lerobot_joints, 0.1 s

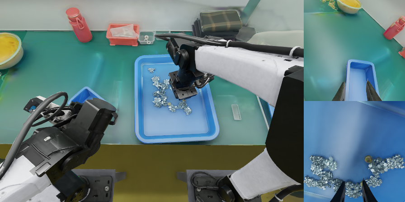R joints 23 106 71 -51 0 94, 321 -93 47, 7 4 -100, -94 -33 -8, 24. L joints -33 52 26 -38 -58 -82, 223 253 129, 66 58 -48, 75 -58 33, 31. Camera 59 3 557, 41 0 -91, 1 -100 0
{"right_j1.pos": 23.0, "right_j2.pos": 106.2, "right_j3.pos": 71.3, "right_j4.pos": -50.9, "right_j5.pos": 0.3, "right_j6.pos": 93.6, "right_grip.pos": 26, "left_j1.pos": -33.3, "left_j2.pos": 52.1, "left_j3.pos": 25.6, "left_j4.pos": -38.2, "left_j5.pos": -57.5, "left_j6.pos": -82.2, "left_grip.pos": 34}

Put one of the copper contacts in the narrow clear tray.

{"right_j1.pos": 21.5, "right_j2.pos": 104.4, "right_j3.pos": 69.0, "right_j4.pos": -50.9, "right_j5.pos": 0.5, "right_j6.pos": 77.2, "right_grip.pos": 27, "left_j1.pos": -33.3, "left_j2.pos": 52.1, "left_j3.pos": 25.6, "left_j4.pos": -38.2, "left_j5.pos": -57.5, "left_j6.pos": -82.2, "left_grip.pos": 34}
